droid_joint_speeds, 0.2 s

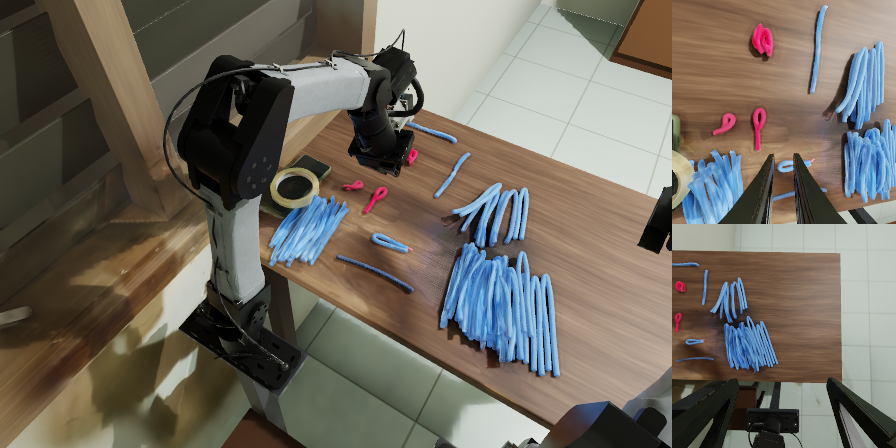R joints -12 76 97 -84 -7 -12, 270 -261 308, 48 2 -88, 2 -100 -1, 92. L joints -5 99 75 -47 9 -12, 385 161 109, 31 -19 -93, 7 -97 22, 21. Camera -191 -83 734, 52 33 -79, 54 -84 0

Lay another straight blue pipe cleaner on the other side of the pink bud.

[0.00, 0.00, 0.00, 0.00, 0.00, 0.00, 0.00, 0.27, -0.49, -0.57, 0.02, 0.23, 0.20, 0.79]
